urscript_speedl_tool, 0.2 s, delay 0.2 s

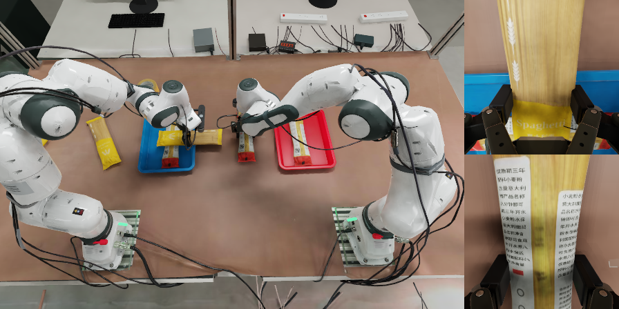R 46 1060 625, 0 100 0, 100 0 2, 63. L -222 1026 596, 0 100 0, 1 0 -100, 68. Camera 1073, -2 90 44, 100 2 0

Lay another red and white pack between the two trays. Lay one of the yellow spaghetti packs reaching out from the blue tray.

speedl(in_tool([0.001, -0.001, -0.002, 0.00, 0.00, 0.00]), a=5) # right
rq_move(184) # right
speedl(in_tool([0.001, -0.002, 0.000, 0.00, 0.00, 0.00]), a=5) # left
rq_move(173) # left
